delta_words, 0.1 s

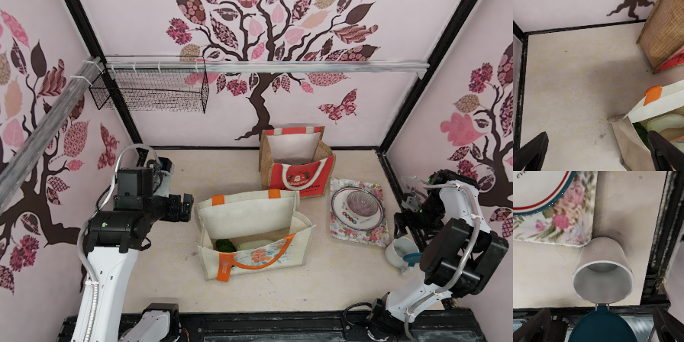R 513 764 368, -2 99 -13, 100 2 -6, 96. L -217 588 386, 11 70 71, 99 0 -14, 95. Camera 896, 1 77 64, 100 -2 0

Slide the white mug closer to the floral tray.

R right 1 down 6 near 3 tipnear 4 tipright 1 open 1 L right 0 open 1
